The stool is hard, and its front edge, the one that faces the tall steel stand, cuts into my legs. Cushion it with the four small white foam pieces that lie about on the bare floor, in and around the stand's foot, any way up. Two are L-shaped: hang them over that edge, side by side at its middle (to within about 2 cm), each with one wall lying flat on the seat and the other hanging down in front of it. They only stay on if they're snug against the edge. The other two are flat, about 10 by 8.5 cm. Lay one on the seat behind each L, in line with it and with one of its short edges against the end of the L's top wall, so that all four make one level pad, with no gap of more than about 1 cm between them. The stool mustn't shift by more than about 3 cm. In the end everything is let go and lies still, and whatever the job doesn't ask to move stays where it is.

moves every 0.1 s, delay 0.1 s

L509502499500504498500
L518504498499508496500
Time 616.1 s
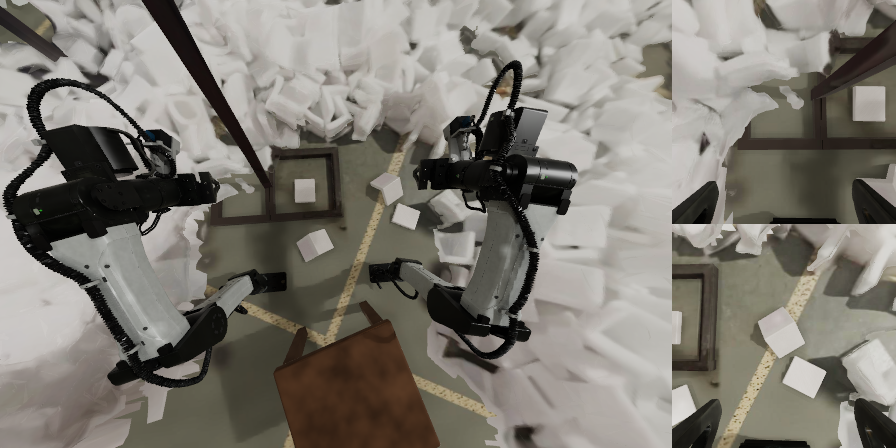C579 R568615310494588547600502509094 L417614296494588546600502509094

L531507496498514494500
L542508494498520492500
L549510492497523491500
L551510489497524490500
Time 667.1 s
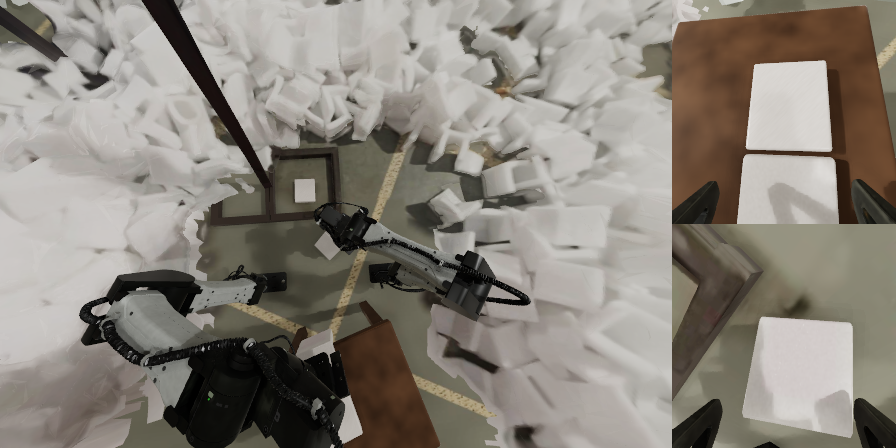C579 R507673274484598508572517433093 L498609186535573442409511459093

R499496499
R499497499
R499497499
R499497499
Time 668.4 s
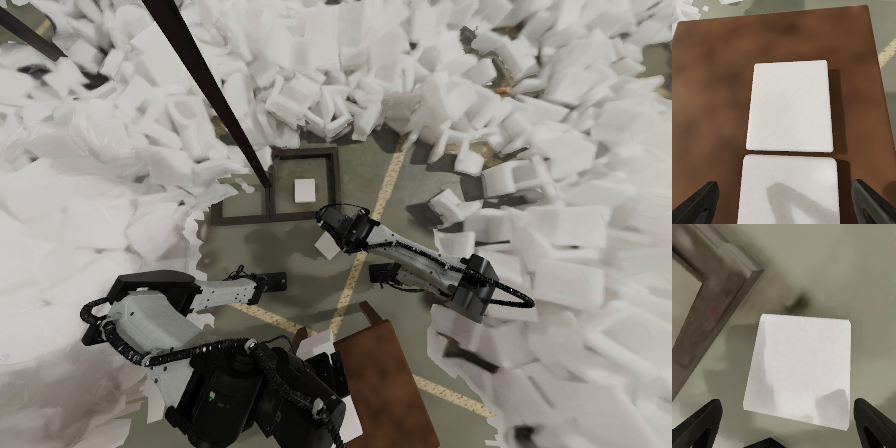C579 R508672274482598509571519433093 L498609186535574442409510459093

R527476513507498500500 L510495523498486502500
R534475515509497497500 L513492531497481502500
R538477514509497494500 L515490537497478502500
R538477514510496493500 L514488539497477501500
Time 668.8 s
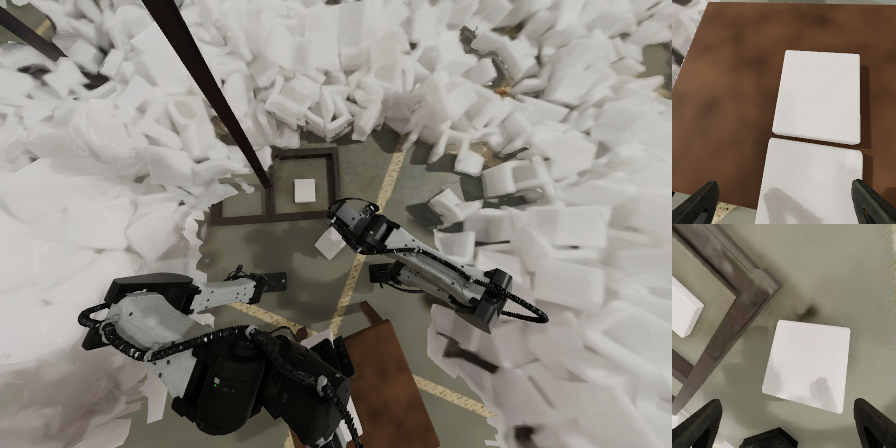C579 R512664278476595517570530435093 L502609193541574446416507446093

R538475515511497493500 L513488539497476501500
R537472516512497493500 L512487539497476500500
R536469517512497494500 L512489540497476500500
R534467518513497494500 L513491541497476500500
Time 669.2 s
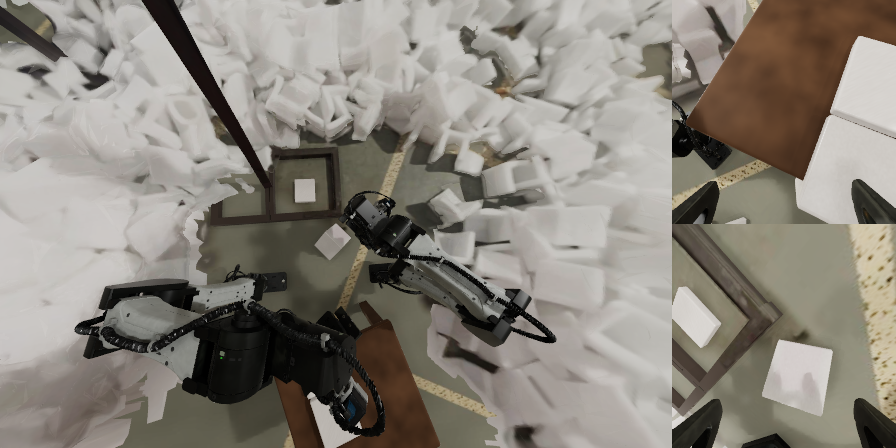C579 R522657281477594527570535438093 L508609205550575456432502426093

R534466519513497494500 L512495540498477500500
R533466518513497494500 L512500539499478501500
R533466518513497494500 L511507537500479503500
R532465517514497494500 L510516537500479505500
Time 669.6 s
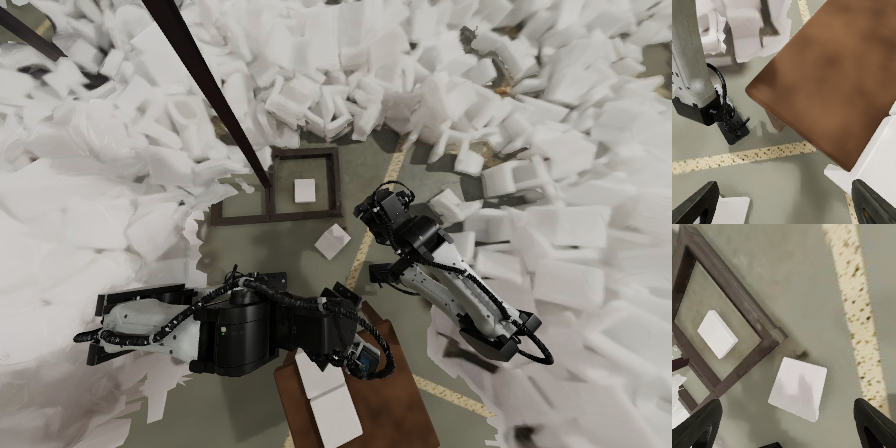C579 R531648286478590538570541442093 L511610218558575468452499412093

R532465516514497494500 L509524536500479508500
R531465516514497494500 L507529535500480509500
R530464517514497494500 L506529533500481509500
R529463517514496494500 L504530532501481509500
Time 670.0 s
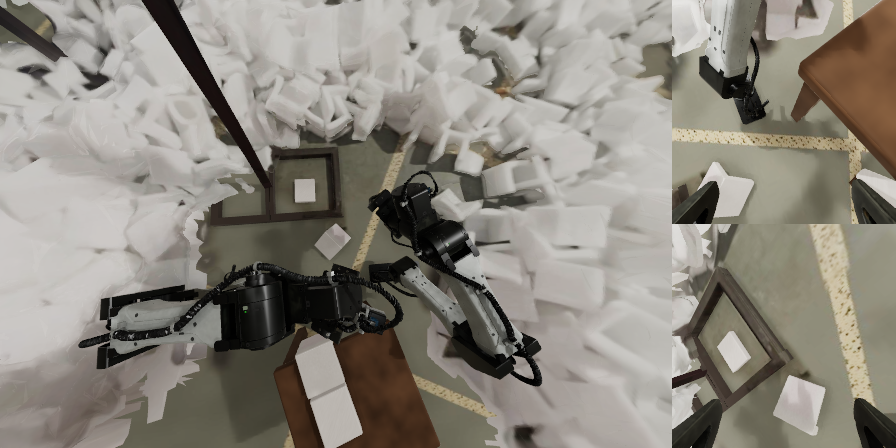C579 R541639291481585550570547447093 L514617228556580480472495404093

R527463516514496494500 L503531532501481509500
R526464515514496494500 L503532532501481508500
R515473510510495495500 L502532532501481508500
R506481506507494497500 L502531531501482508500
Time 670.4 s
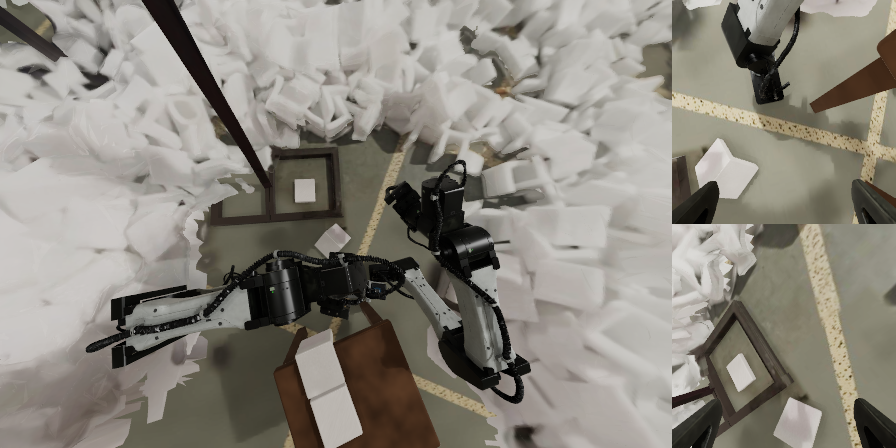C579 R551631296487579560571550450093 L514628237550586489490493401093

R499486504505494498500 L502531531501482507500
R498488504504495499500 L502532532502481506500
R499488504504497499500 L502532533502481506500
R499488504504497500500 L502530533502481505500
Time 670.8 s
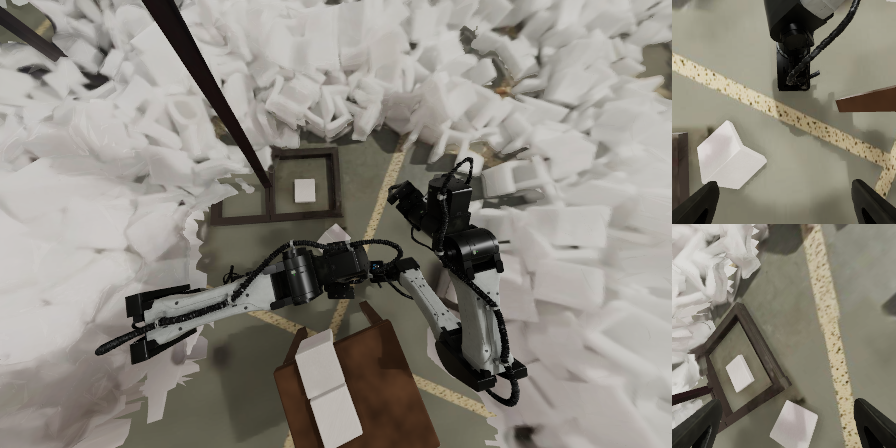C579 R552629296486578561574549454093 L515638246544590498509493401093

R500490504503498500500 L503530534502480503500
R500493504 L502530534502480503500
R500497503 L503529535502479502500
R500499502 L504528536503479501500
